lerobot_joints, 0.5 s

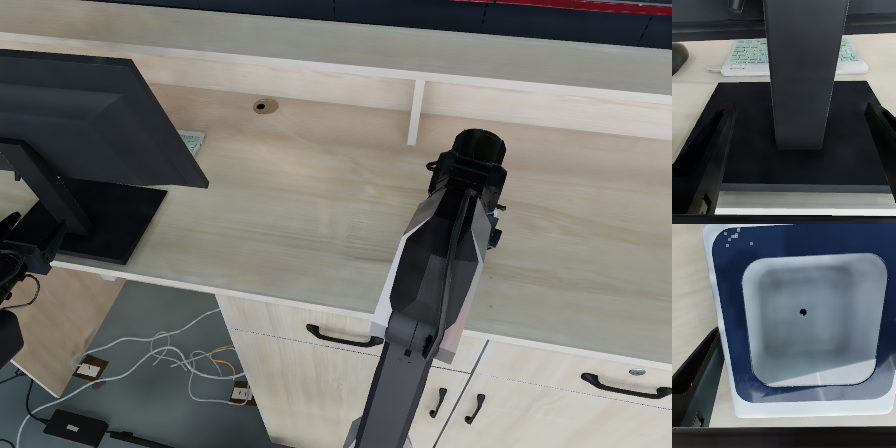R joints -22 116 -95 44 -4 4, 387 -518 47, 39 -20 -90, -47 -89 0, 95. L joints -36 104 -24 -75 25 0, 370 160 102, 98 -18 -3, -19 -98 -2, 78. Camera -124 -321 690, 64 1 -77, 0 -100 -1
{"right_j1.pos": -22.2, "right_j2.pos": 116.4, "right_j3.pos": -95.4, "right_j4.pos": 44.3, "right_j5.pos": -3.6, "right_j6.pos": 4.2, "right_grip.pos": 90, "left_j1.pos": -35.5, "left_j2.pos": 104.4, "left_j3.pos": -23.8, "left_j4.pos": -74.7, "left_j5.pos": 24.8, "left_j6.pos": -0.1, "left_grip.pos": 74}

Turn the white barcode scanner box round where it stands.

{"right_j1.pos": -18.4, "right_j2.pos": 115.1, "right_j3.pos": -97.7, "right_j4.pos": 58.4, "right_j5.pos": -9.6, "right_j6.pos": 27.1, "right_grip.pos": 87, "left_j1.pos": -35.5, "left_j2.pos": 104.4, "left_j3.pos": -23.8, "left_j4.pos": -74.7, "left_j5.pos": 24.8, "left_j6.pos": -0.1, "left_grip.pos": 74}
